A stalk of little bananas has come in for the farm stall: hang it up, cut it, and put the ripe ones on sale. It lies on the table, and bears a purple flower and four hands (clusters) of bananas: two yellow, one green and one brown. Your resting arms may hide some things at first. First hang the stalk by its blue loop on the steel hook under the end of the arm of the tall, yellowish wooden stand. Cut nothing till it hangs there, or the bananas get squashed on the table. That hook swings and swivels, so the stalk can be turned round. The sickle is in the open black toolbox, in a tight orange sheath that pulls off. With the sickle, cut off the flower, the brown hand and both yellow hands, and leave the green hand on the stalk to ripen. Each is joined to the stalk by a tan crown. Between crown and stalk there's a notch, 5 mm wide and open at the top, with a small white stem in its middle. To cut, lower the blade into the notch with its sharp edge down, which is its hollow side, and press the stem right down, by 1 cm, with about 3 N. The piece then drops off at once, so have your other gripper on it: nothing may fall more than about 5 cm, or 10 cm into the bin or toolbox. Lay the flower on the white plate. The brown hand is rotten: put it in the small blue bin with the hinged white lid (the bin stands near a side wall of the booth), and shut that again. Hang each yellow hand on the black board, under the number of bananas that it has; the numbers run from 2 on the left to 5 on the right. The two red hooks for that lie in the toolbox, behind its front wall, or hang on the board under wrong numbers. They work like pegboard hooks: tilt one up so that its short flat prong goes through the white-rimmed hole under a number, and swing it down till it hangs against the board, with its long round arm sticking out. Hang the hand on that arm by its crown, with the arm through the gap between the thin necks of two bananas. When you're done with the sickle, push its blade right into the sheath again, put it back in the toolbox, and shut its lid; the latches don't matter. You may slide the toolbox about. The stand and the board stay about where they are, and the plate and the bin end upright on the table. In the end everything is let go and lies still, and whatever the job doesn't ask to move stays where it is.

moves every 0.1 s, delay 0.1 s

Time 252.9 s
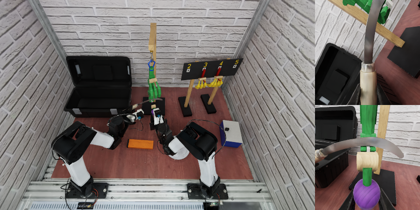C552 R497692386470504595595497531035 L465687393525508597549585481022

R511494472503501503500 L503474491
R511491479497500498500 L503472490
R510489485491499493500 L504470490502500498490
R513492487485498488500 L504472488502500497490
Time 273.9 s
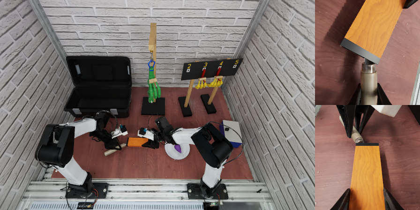C552 R482714347421562503504501600051 L449719339556582485539458418022

R502502501 L499501502
R503502501 L499501502
R502502501 L499501502
R502502501 L499501502
R502502500 L499501502
R502502500 L499501502
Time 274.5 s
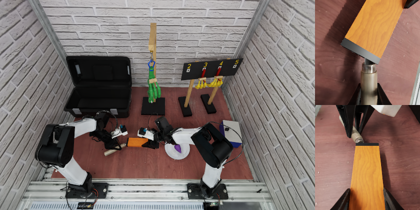C552 R482714347422562503504501600051 L449719339555582485539458418022

R501502500 L499501502
R501502500 L499501502
R502502500 L499500502
R501502500 L499501502
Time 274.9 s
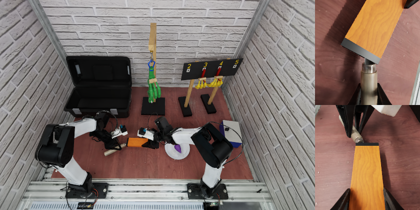C552 R482714347422562503505501600051 L449719339555582484539458418022

R502502500
R501501500
hold
R501508500 L499504501
R501514500 L500507501
R501520500 L500510501
R501524499 L500512501
R502520498500500500528 L500509499500499499522
